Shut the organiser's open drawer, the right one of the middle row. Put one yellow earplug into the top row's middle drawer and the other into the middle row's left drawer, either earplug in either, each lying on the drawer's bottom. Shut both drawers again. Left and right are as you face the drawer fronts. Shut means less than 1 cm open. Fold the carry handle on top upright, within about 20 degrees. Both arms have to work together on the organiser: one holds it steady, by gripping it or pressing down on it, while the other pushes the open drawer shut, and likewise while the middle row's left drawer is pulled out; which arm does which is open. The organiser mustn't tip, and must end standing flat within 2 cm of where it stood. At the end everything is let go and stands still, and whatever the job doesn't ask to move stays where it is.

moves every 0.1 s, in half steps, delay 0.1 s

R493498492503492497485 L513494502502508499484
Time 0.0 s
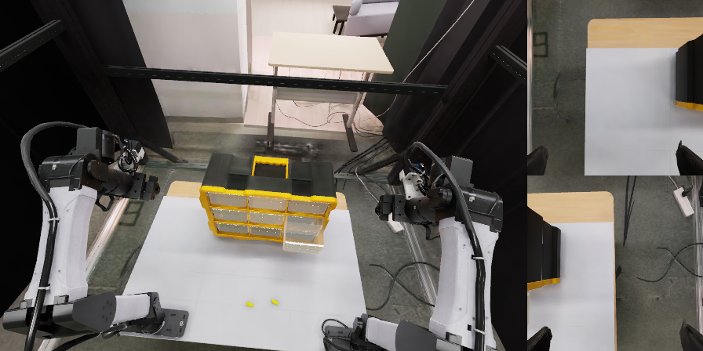C551 R596642334504587548599502489092 L418640350504587549600501491092

R485494486505486493485 L524488506505516496484
R472490474511472488477 L545478512509530492477
R463482466515464484484 L563466517512542490484
R455476463518456481477 L575454520516550488477
R451478465518452481484 L579450519518554487484
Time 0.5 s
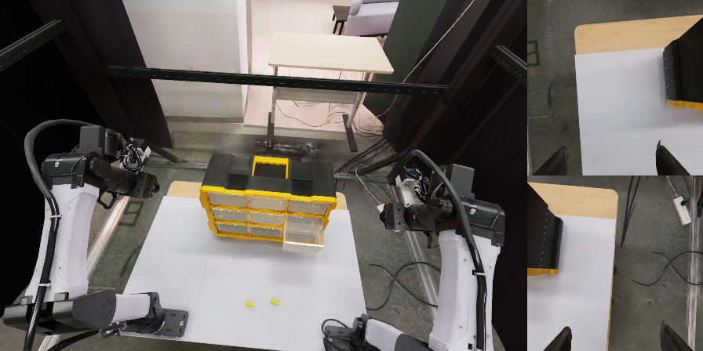C551 R592640328504585552600494502054 L425639353514586549597498476054

R450480467516450481477 L582452516519556486477
R448484468516448481484 L582454516519556486484
R450484467516448481477 L582458516519558486477
R449484465514448483484 L582460516521558485484
R442484460514448483478 L584464515521558485477
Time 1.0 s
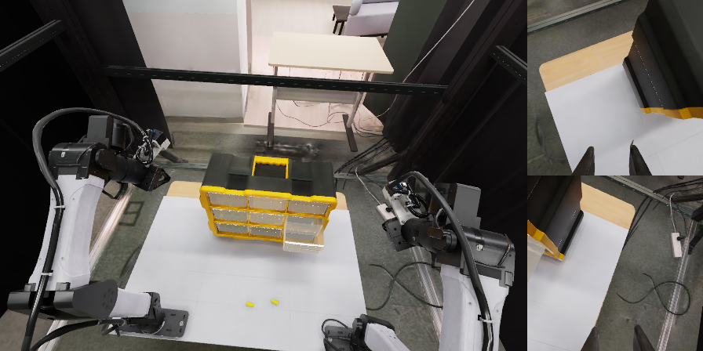C551 R584637321498579561593479530016 L438634356536580548585493447016

R437488454514448483484 L584464515524558485484
R437496454515450484500 L584466515524558485500
R438500456515452484500 L583470513523556483500
R440508462514452483500 L583474513523556483500
R444516469514456483500 L583478513523556483500
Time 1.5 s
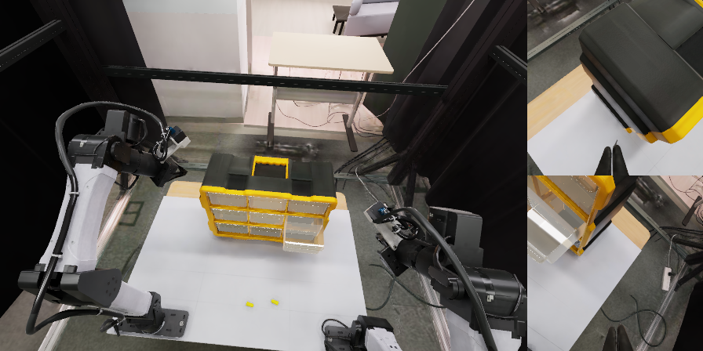C551 R572635311485573566575465556000 L452633360557573539563492423000

R452524475516460481500 L583478510524558482500
R459530477516462481500 L583478510524558482500
R464540483514466480500 L573476508523552483500
R463548487514466480500 L563474506523544483500
R462558493513470481500 L544472502519532486500
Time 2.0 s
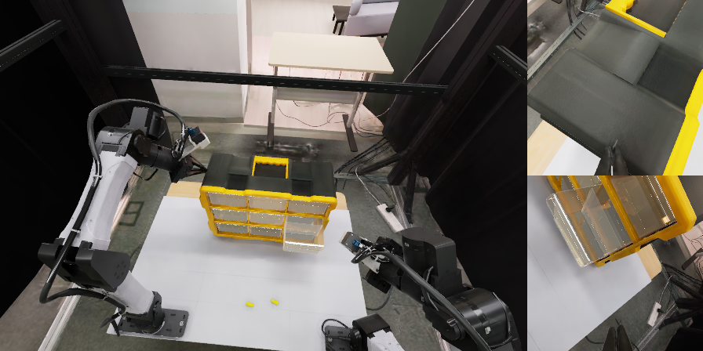C551 R560643306471569566548451573000 L464635364571566524537494407000

R466564498513476484500 L527470498515520490500
R479550500511488488500 L519470497513514491500
R479550500511492491500 L516474497510510494500
R476546502510492494500 L515478495508508493500
R477548504508494493500 L513478497508508493500
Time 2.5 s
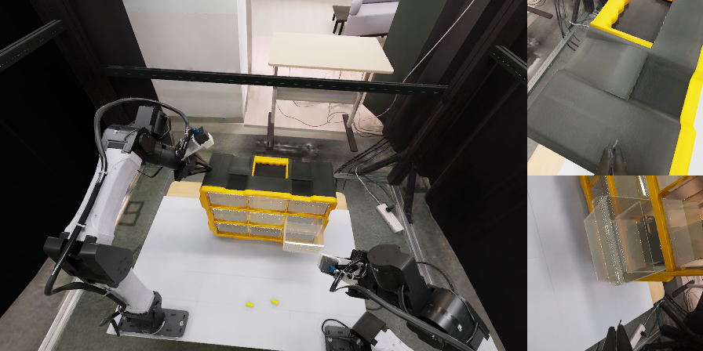C551 R551656305465568564528443577000 L467633364574563522530498405000

R483540504507496496500 L510482496506506495500
R490524504506498498500 L507488499505504496500
R491518502507498499500 L504496499
R489514502506498500500
R489518499504498499500
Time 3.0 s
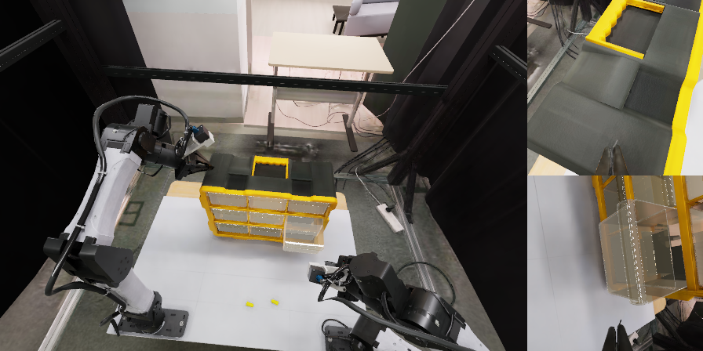C551 R547663305464568564522439576000 L468631363577561522528499404000

R490514501504498499500
R491512502
R491510502504500502500
R491510502
R493510501503500503500
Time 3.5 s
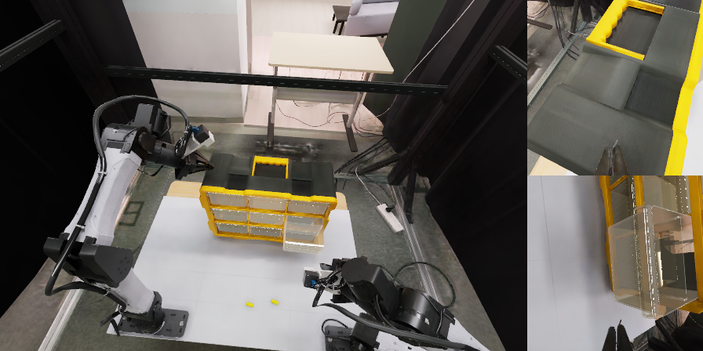C551 R545666305463568564517438576000 L468631364577560522528500404000

R496504501
hold
R498496501
R498496501
R498496501
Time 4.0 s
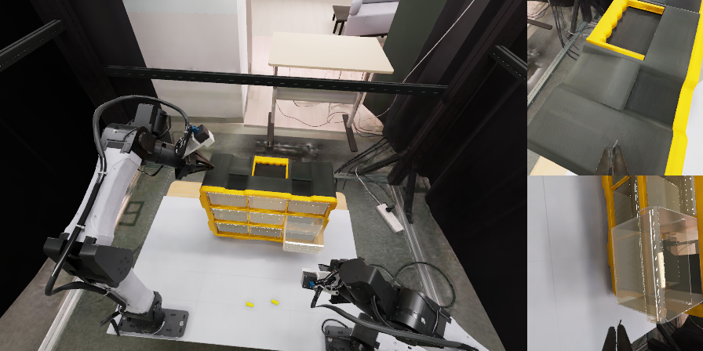C551 R545667305463567564517438576000 L468631364577560522528500404000

hold
hold
hold
hold
R493508504504498499500 L504506499
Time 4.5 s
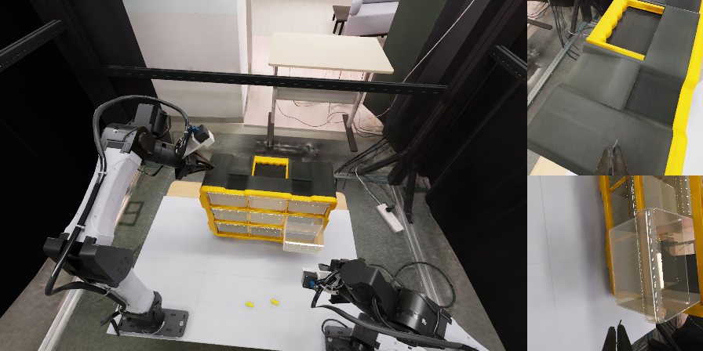C551 R545666305462567564519437576000 L468631364577560522528500404000

R485514507507496496500 L511512498
R478526511510494494500 L520522496
R473532515515494493500 L525522492
R470540518516494488500 L515518490
R473542521517492483500 L505514488
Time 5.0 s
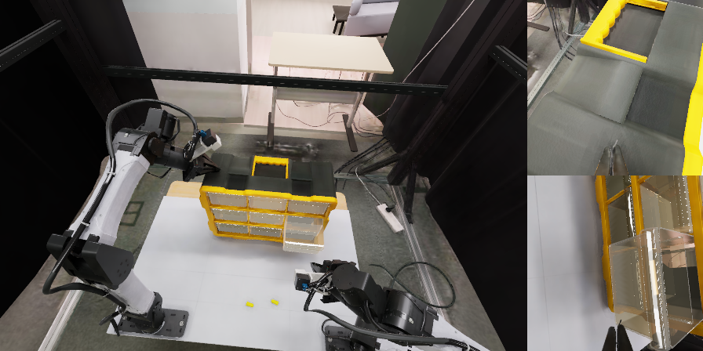C551 R538670308458560568517431571000 L473636365577560520525500403000

R480540535520494480500 L496514490
R488536547524492479500 L495518491
R502528564527492474500 L495522491496496501500
R517522578528492471500 L495524491493496504500
R518518582526490469500 L495524491490496504500
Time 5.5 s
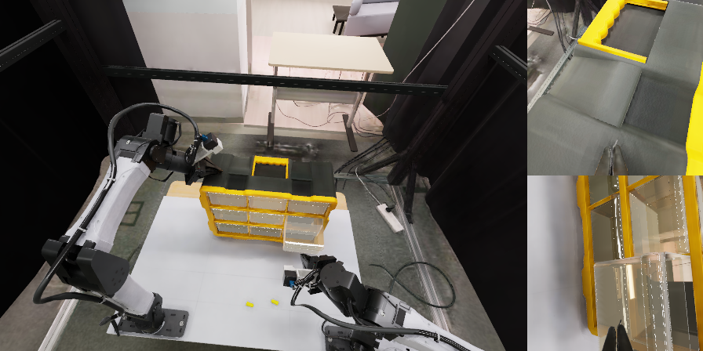C551 R535674320462548579514419556000 L473636364578558524526504404000

R513520576524484469500 L496524493490496504500
R506520547515484474500 L496524493488496505500
R504520539513484475500 L496524493488496505500
R503516540513486481500 L496524493488496505500
R504514544511488482500 L495522494490498504500
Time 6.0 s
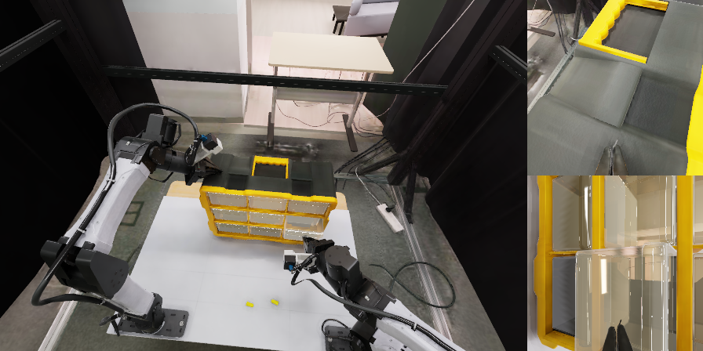C551 R538674333464539585504410543000 L473636364578558524527504404000

R502516533507488483500 L496522495491498505500
R501516526504490486500 L496522495491498505500
R501514523502492490500 L496522495491498505500
R503514521501492492500 L496522495491498505500
R503514519499494493500 L496522495491498505500
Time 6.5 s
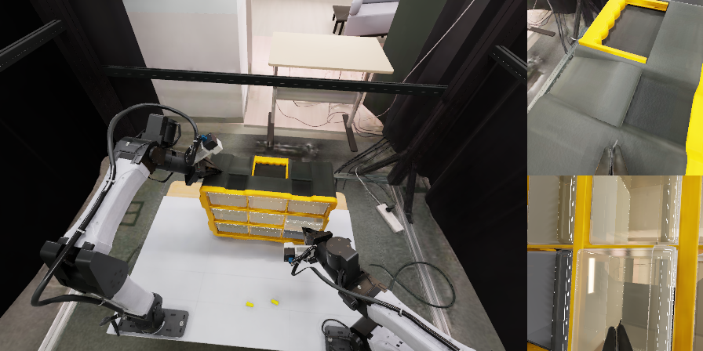C551 R539675339464536586499408538000 L473636364578558524527504404000

R502512514499494493500 L496522495491498505500
R500508516499494493500 L496522495491498505500
R500506518499494496500 L496522495491498505500
R500502518 L496522495491498505500
R499496514 L496522495491498505500
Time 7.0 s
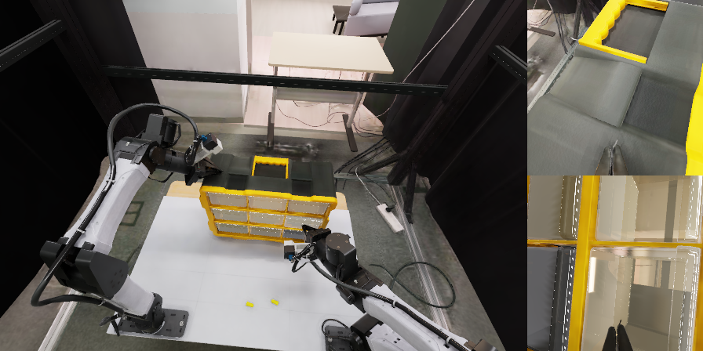C551 R539678342464538585496408540000 L473636364578558524527504404000

R498492510 L496522495491498505500
R498490510 L496522495491498505500
R497490508 L496522495491498505500
R497490508 L496522495491498505500
R498490510 L496522495491498505500
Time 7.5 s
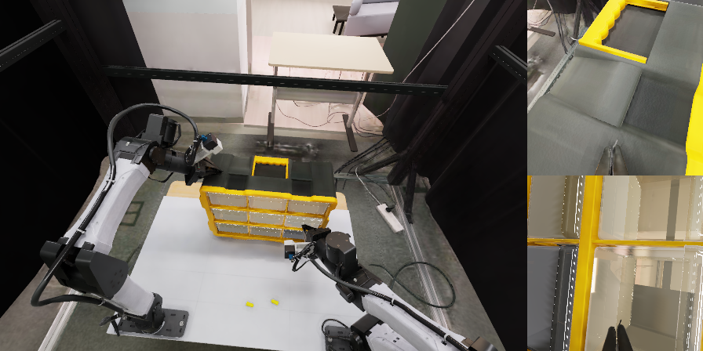C551 R539679342464539585495409540000 L473636364578558524527504404000

R498488507 L496522495491498505500
R498484507 L496522495491498505500
R497484505 L496522495491498505500
R498488504 L496522495491498505500
R498494501 L496522495491498505500
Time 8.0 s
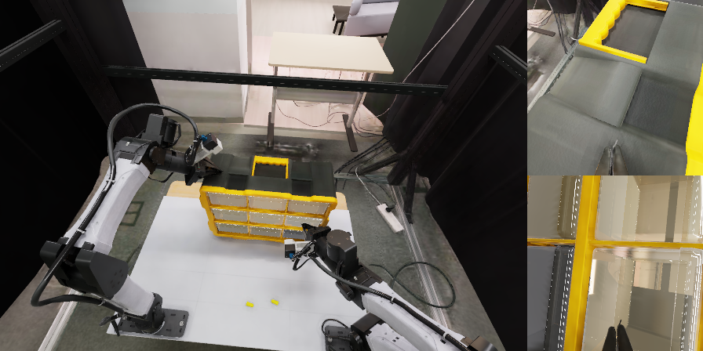C551 R539678343462538584495408539000 L473636364578558524527504404000

L496522495491498505500
L496522495491498505500
R490496485 L496522495491498505500
R480494470 L496522495491498505500
R463492450 L496522495491498505500
R453490443501506502500 L496522495491498505500
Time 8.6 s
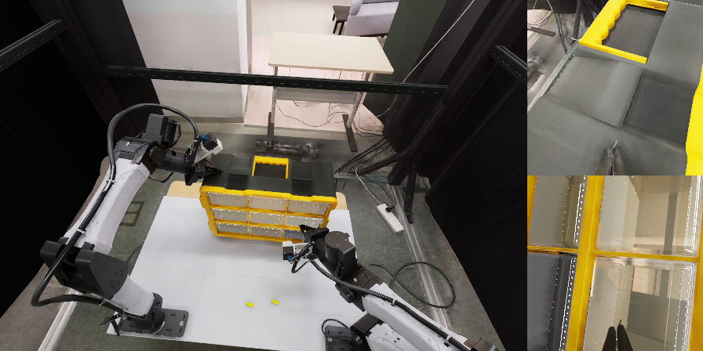C551 R534676339459538583492408539000 L473636364578558524527504404000

R468496457500510503500 L496522495491498505500
R466492482508516503514 L496522495491498505500
R453486498515516505508 L496522495491498505500
R452488502517514504500 L496522495491498505500
R453500506514516501500 L496522495491498505500
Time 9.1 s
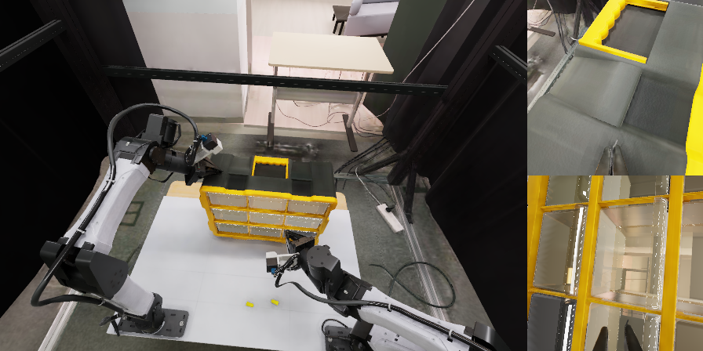C551 R521673333457532585494406532007 L473636364578558524527504404000

R448496510517514501505 L496522495491498505500
R445494510517512501505 L496522495491498505500
R444496509517512498510 L496522495491498505500
R438496508519510497507 L496522495491498505500
R436494508519510497500 L496522495491498505500
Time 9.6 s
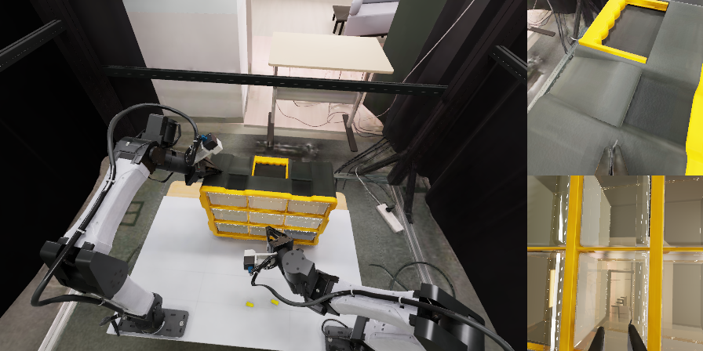C551 R505670336459518589500402520018 L473636364578558524527504404000

R434498507519510494507 L496522495491498505500
R431498506519508494507 L496522495491498505500
R431498506519508494500 L496522495491498505500
R434502512515508493500 L496522495491498505500
R440506513511506491500 L496522495491498505500
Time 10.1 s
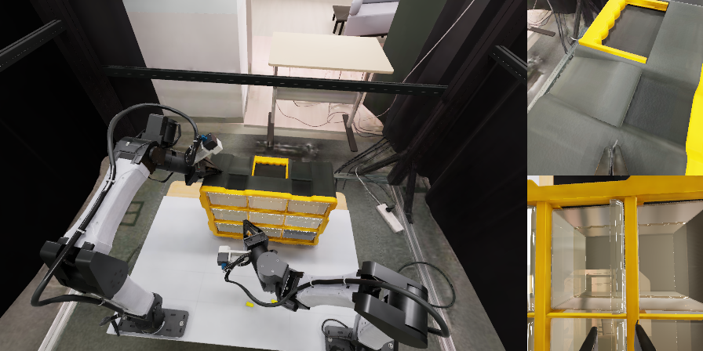C551 R488667339460504592503400506024 L473636364578558524527504404000

R448506513509506492500 L496522495491498505500
R457506508508504493500 L496522495491498505500
R471510504506504495500 L496522495491498505500
R477512501502504496500 L496522495491498505500
R480514501 L496522495491498505500
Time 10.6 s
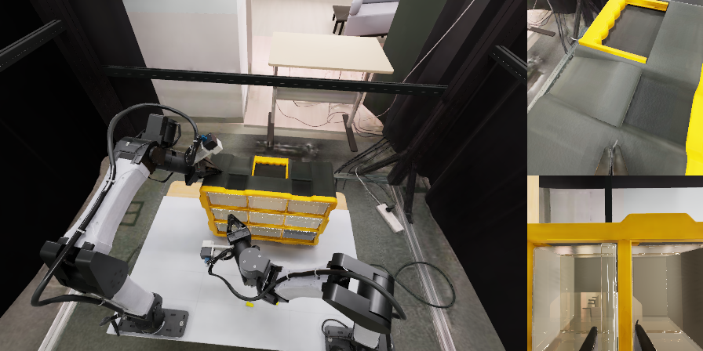C551 R479666343462500592502400500024 L473636364578558524527504404000

R480514501 L496522495491498505500
R484518500498502494500 L496522495491498505500
R486520499498502494500 L496522495491498505500
R487520500498502494500 L496522495491498505500
R486520502498502494500 L496522495491498505500
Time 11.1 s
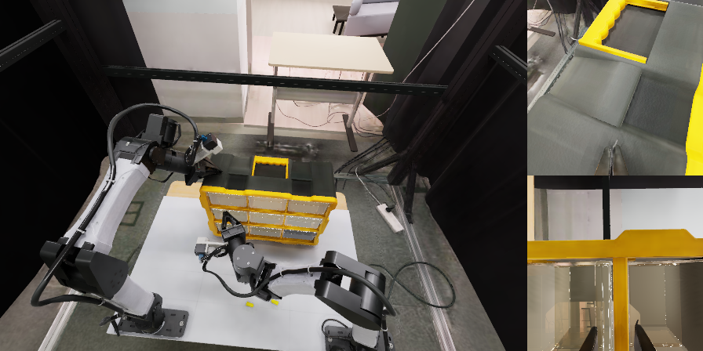C551 R475665345462499592503400500024 L473636364578558524527504404000

R487522500498502494500 L496522495491498505500
R493520498498502494500 L496522495491498505500
R499522496498502494500 L496522495491498505500
R500520494498502494500 L496522495491498505500
R500520494498502494500 L496522495491498505500
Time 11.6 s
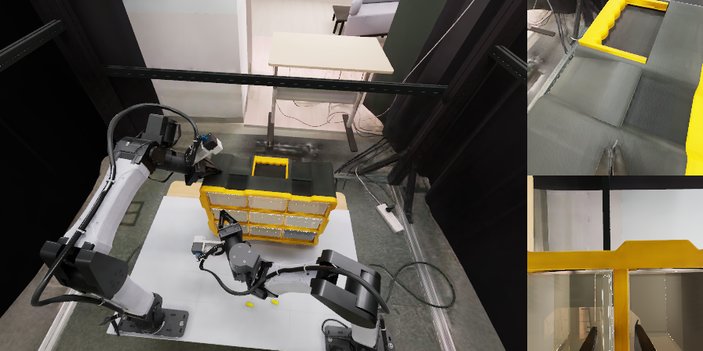C551 R474665345462499592502400500024 L473636364578558524527504404000

R502520496498502494500 L496522495491498505500
R502518496 L496522495491498505500
R500514494 L496522495491498505500
R500510494 L496522495491498505500
R502508496 L496522495491498505500
R503506497 L496522495491498505500
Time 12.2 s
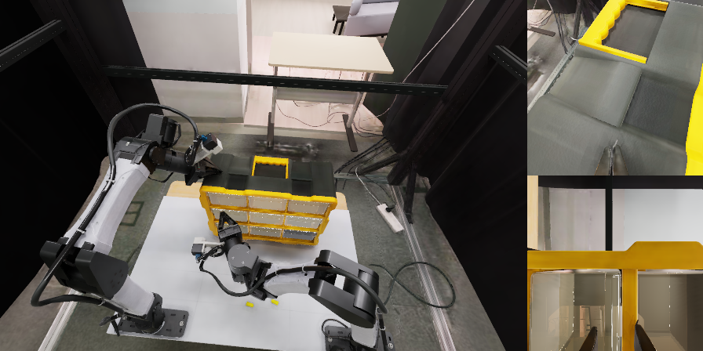C551 R474666345463500593501400500024 L473636364578558524527504404000

R503506497 L496522495491498505500
R502506499 L496522495491498505500
R502506499 L496522495491498505500
R502506499 L496522495491498505500
R502506499 L496522495491498505500
R502504499 L496522495491498505500
R502504499 L496522495491498505500
L496522495491498505500
L496522495491498505500
L496522495491498505500
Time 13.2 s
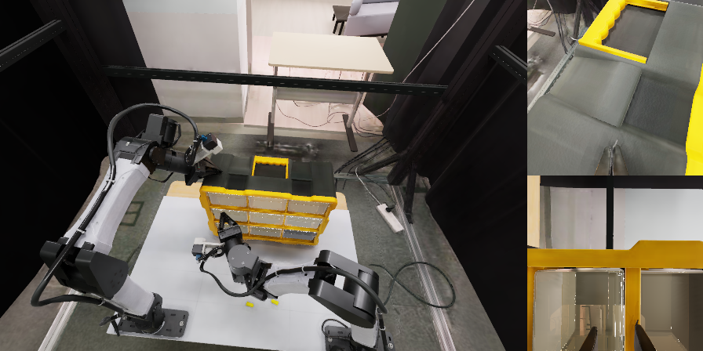C551 R474667345463501593500400501024 L473636364578558524527504404000

L496522495491498505500
R504500505 L496522495491498505500
R507500508 L496522495491498505500
R510498515 L496522495491498505500
R514494522500498503500 L496522495491498505500
R514494522 L496522495491498505500
R515490524 L496522495491498505500
R511488519 L496522495491498505500
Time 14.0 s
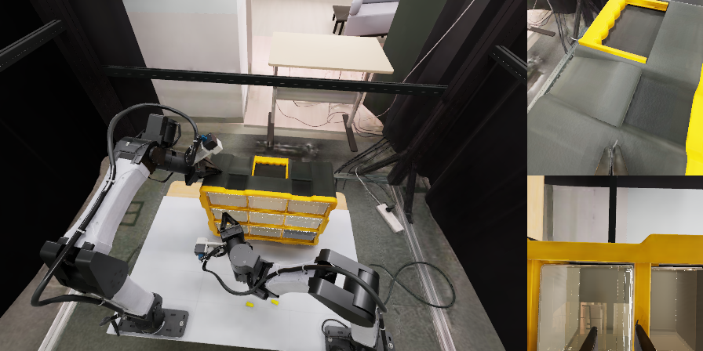C551 R476669347463502593498400501024 L473636364578558524527504404000

R507484515501496504500 L496522495491498505500
R506484513502496506500 L496522495491498505500
R506482510502498506500 L496522495491498505500
R508484512501498504492 L496522495491498505500
R508484512501498504492 L496522495491498505500
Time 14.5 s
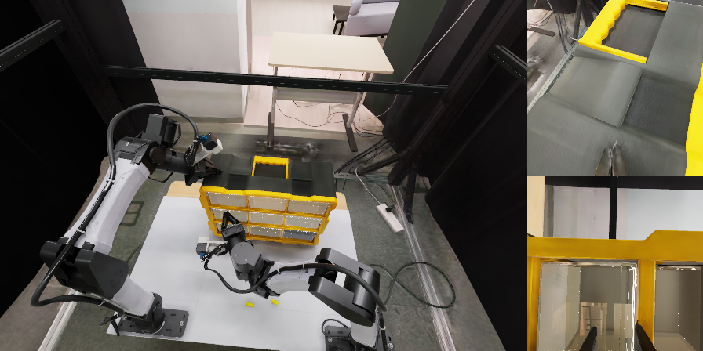C551 R476669347462502592499400501021 L473636364578558524527504404000

R508486512501498504486 L496522495491498505500
R508490512501500504488 L496522495491498505500
R506496510500500503492 L496522495491498505500
R506496510500502503492 L496522495491498505500
R506496510500502503495 L496522495491498505500
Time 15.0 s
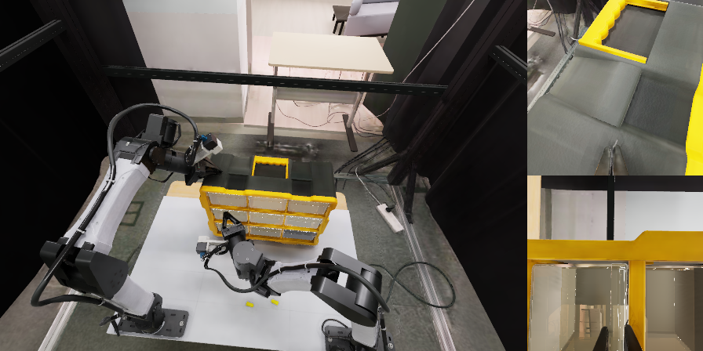C551 R476668347461501592500400501010 L473636364578558524527504404000

R506496510500502503495 L496522495491498505500
R505496503 L496522495491498505500
R506496498 L496522495491498505500
R504498483 L496522495491498505500
R502498466 L496522495491498505500
R500498442 L496522495491498505500
R501498425 L496522495491498505500
R501498415498506501491 L496522495491498505500
R502498419498506501491 L496522495491498505500
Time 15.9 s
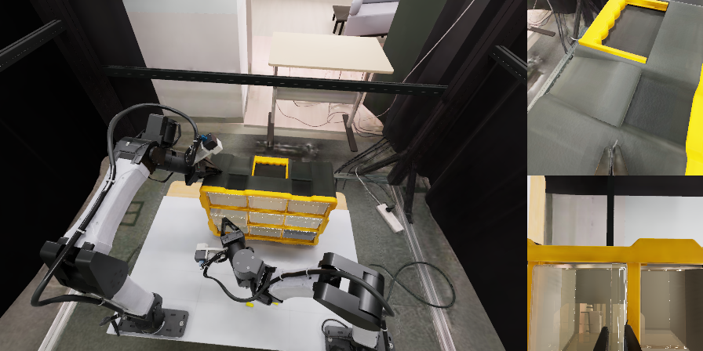C551 R475668339459501591500400500010 L473636364578558524527504404000

R503498439498506501491 L496522495491498505500
R504496446500508503491 L496522495491498505500
R504496452500508503491 L496522495491498505500
R505496451500506503491 L496522495491498505500
R505496456500506503492 L496522495491498505500
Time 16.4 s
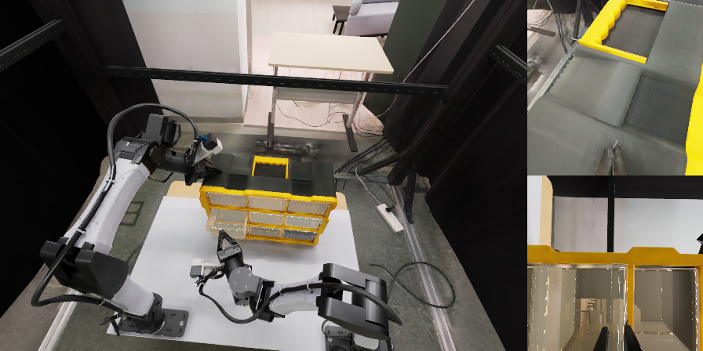C551 R474668329459501591499400501009 L473636364578558524527504404000

R506496461500506503492 L496522495491498505500
R505496466500506503492 L496522495491498505500
R505496466500506503492 L496522495491498505500
R505496466500506503492 L496522495491498505500
R505496466 L496522495491498505500
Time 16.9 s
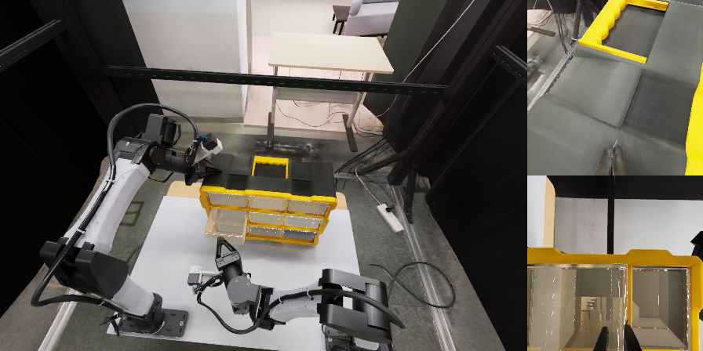C551 R473668325459501591499400500009 L473636364578558524527504404000

R506496471 L496522495491498505500
R507496478 L496522495491498505500
R507496481 L496522495491498505500
R507496483 L496522495491498505500
R507496483 L496522495491498505500
R507496483 L496522495491498505500
